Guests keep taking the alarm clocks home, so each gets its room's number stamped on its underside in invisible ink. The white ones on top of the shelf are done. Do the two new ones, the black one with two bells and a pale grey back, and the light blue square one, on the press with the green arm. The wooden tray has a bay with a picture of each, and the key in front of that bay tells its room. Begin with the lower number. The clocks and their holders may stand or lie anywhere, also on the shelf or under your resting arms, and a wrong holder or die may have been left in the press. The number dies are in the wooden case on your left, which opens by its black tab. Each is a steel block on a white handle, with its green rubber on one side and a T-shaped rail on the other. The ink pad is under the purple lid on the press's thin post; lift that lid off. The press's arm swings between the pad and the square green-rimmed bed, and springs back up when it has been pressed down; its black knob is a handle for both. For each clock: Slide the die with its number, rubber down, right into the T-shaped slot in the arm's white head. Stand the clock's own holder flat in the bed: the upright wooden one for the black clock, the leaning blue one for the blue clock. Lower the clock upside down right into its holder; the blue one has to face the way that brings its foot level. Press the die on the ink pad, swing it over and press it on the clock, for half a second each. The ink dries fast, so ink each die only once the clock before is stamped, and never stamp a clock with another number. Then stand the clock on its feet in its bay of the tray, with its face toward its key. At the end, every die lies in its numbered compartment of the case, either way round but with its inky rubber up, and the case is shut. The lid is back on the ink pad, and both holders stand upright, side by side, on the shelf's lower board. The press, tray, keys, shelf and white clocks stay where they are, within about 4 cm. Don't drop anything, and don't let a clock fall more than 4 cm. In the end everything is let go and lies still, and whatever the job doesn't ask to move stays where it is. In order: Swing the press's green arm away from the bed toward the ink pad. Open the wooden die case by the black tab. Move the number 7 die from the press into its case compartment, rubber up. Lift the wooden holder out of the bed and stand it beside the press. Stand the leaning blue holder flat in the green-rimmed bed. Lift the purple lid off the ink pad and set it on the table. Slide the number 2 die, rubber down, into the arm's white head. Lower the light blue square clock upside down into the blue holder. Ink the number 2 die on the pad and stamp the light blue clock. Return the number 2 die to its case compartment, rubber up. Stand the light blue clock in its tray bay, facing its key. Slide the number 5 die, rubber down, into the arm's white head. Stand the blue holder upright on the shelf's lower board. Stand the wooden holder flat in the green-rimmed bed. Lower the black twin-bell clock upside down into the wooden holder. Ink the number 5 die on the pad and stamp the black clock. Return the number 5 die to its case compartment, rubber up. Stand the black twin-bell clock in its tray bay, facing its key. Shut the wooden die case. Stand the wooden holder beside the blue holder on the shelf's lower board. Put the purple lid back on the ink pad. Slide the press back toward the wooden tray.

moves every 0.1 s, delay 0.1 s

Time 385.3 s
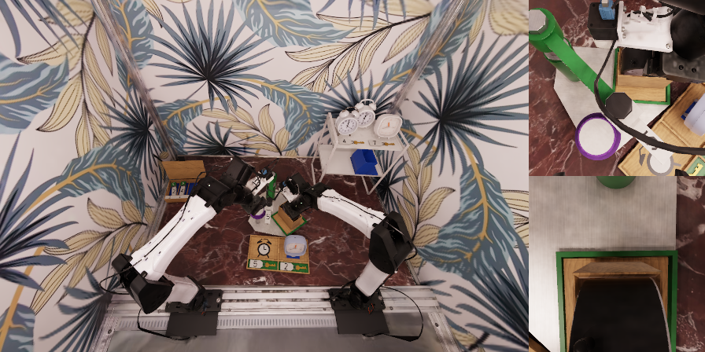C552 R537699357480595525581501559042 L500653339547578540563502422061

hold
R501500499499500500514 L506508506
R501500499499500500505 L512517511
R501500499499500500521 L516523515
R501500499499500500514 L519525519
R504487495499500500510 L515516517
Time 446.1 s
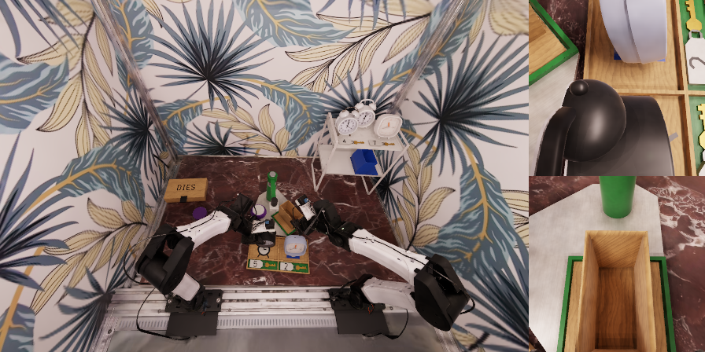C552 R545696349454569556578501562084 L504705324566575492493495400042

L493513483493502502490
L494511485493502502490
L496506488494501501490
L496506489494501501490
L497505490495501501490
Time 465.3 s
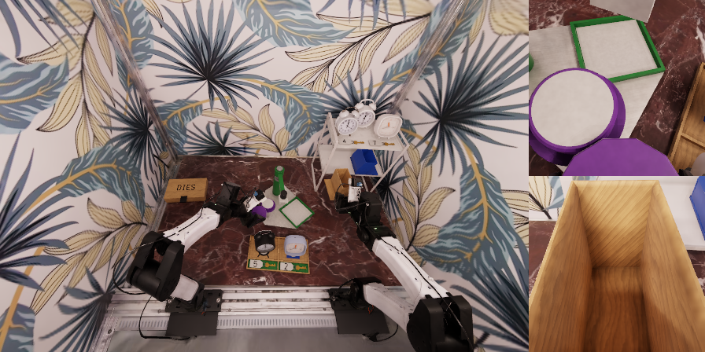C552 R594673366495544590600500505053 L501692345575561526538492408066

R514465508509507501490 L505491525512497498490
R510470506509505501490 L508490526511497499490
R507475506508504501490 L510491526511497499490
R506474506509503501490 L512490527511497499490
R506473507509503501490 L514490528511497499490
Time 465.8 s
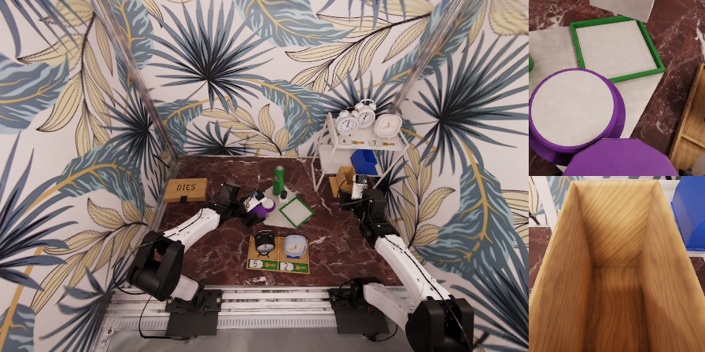C552 R596671366499545589600500501053 L501692345575561526538492408066

R506472507510503501490 L515490527511497499490
R505474506509503501490 L516490527511497499490
R503480505508502500490 L514490526511497499490
R501486503506501500490 L512490525511497499490
R500492502503500500490 L510491524509497503490
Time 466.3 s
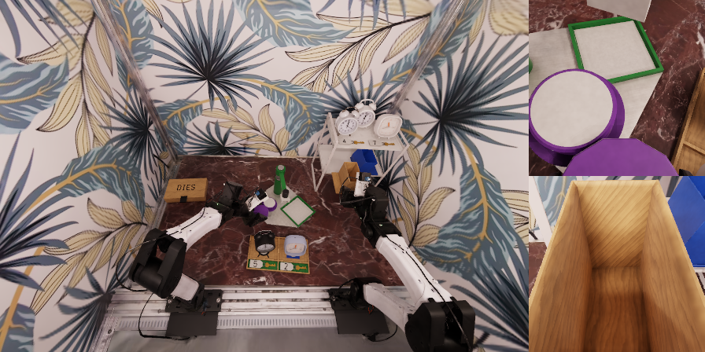C552 R598665368501538593600501498053 L503692346575560526538492408066

R500496501 L509493524508496507490
L508495524507496509490
L506497523507497510490
R499502500 L504500522508497508490
R499502500 L502503522508497506490
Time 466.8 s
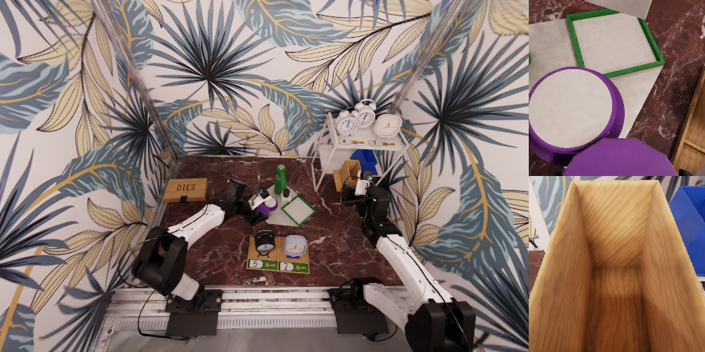C552 R598664368501537593600501498053 L504692347571566524539493408066

R499502500 L502503522509497504490
R499502500 L502503522509497503490
R499502499 L502503522509497503490
R499502499 L502503522509496503490
L502503522509496503490
L502503522508496503490
L502503522509496503490
L502503522509497503490
L502503522509497503490
L502503522508496503490
L502503522508496503490
L502503522508496503490
L502503522509496503490
R500502500 L502503522509497503490
R500502500 L502503522509497503490
R500502500 L502503522509496503490
L502503522508496503490
L502503522508496503490
L502503522508496503490
L502503522509496503490
R500501510 L502503522509496503490
R501502521 L502503522509496503490
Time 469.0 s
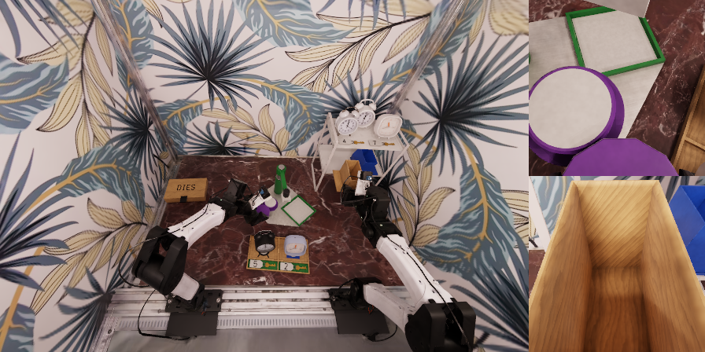C552 R598664368501538593600501498053 L504692347571567524538493408066

R501500530 L502503522509496503490
R502494535503499500490 L502503522509496503490
R501487536506499500490 L502503522509496503490
R501485536507499500490 L502503522509496503490
R500490533506499500490 L502503522509496503490
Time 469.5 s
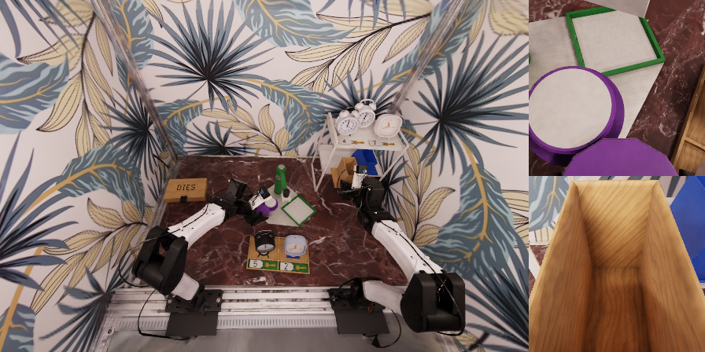C552 R599668379502542591600501498053 L504692347571567524538493408066

R500494531506499500490 L502503522509496503490
R500499528506499500490 L502503522508496503490
R500502527505499499490 L502503522509496503490
R500501526505499499490 L502503522509496503490
R501499526506499499490 L502503522509496503490
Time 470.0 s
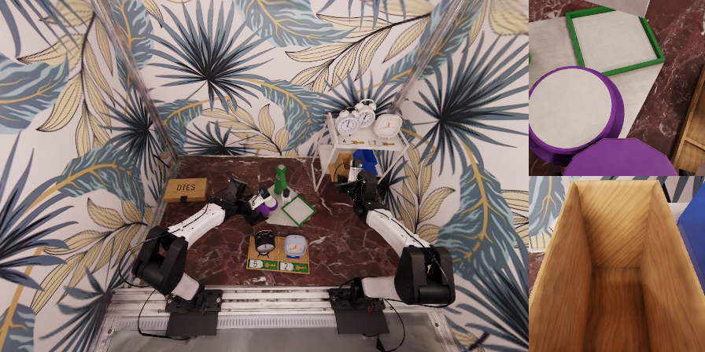C552 R599673388501542591600501498053 L504692347571567524538493408066

R501495525506500500490 L502503522508496503490
R501495524506500500490 L502503522509496503490
R500494523506499500490 L502503522509496503490
R500494522506499500490 L502503522509496503490
R500495521505500500490 L502503522509496503490
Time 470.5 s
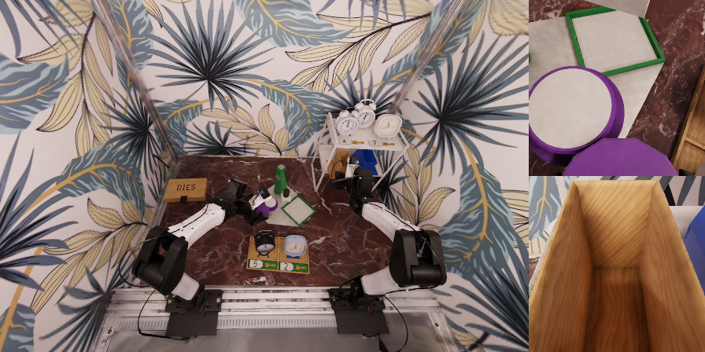C552 R599675395501541591600501498053 L504692347571567524538493408066

R500495520504500500490 L502503522509496503490
R500494519504500499490 L502503522509496503490
R500494517504500500490 L502503522509496503490
R500494514504500499490 L502503522508496503490
R501496513504500500490 L502503522509496503490
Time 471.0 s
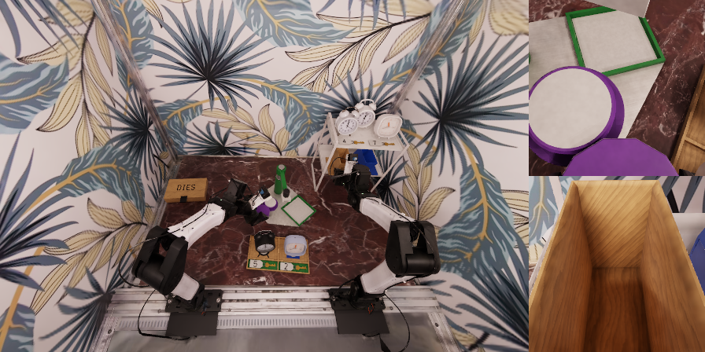C552 R599676400501540592600501498053 L504692347571567524538493408066

R501497513503500500490 L502503522509496503490
R501496512503500499490 L502503522509496503490
R500497509503500500490 L502503522509496503490
R500499507503499500490 L502503522509496503490
R500500506503499500490 L502503522508496503490
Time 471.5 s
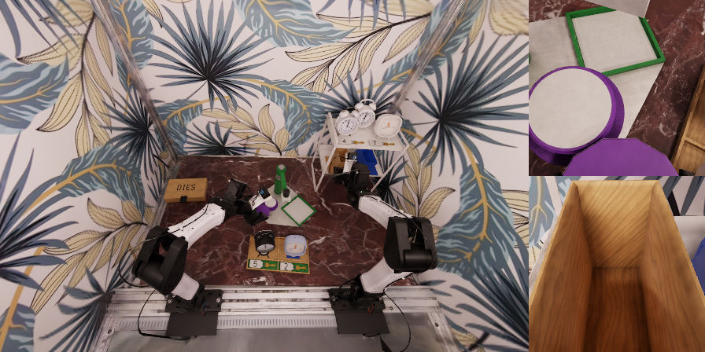C552 R600676402501539592600501498053 L504692347571567524538493408066

R500500506 L502503522509496503490
R499500505 L502503522509496503490
R499500504 L502503522509496503490
R499500504 L502503522509496503490
R499500504 L502503522508496503490
